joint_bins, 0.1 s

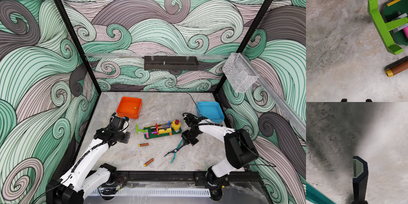R joints 23 92 52 -54 -16 76, 205 -171 41, -15 23 -96, -81 -58 -1, 7. L joints -19 56 45 -54 1 -5, 214 226 136, 42 -16 -89, -27 -96 4, 21. Camera -135 54 887, 65 0 -76, 1 -100 1

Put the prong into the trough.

128 128 126 131 128 128 13 128 128 128 128 128 128 56
